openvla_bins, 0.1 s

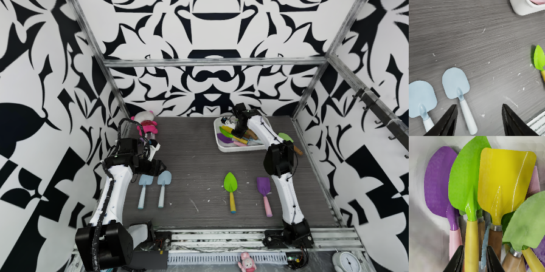R 195 -15 1048, -4 31 95, 52 -80 29, 28. L -206 143 802, 40 21 89, 90 7 -43, 55. Camera 895, 0 -62 -78

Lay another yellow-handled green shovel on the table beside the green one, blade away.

129 129 136 128 128 128 72 128 128 128 128 128 128 148
